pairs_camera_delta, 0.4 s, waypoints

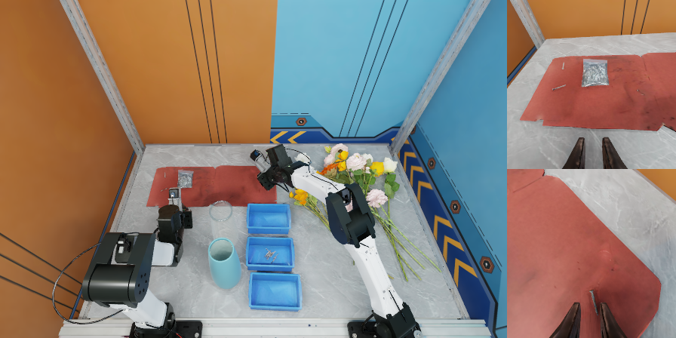R 32 34 1086, -44 11 89, 67 -63 40, 20. L -262 132 958, -14 -43 89, 99 -4 14, 17. Camera 900, -1 -63 -77

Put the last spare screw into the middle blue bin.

R: position x=-8 y=-2 z=+16 rotation rx=+0.5 ry=-0.9 rz=+0.0 | L: position x=+0 y=+0 z=+0 grip=+1
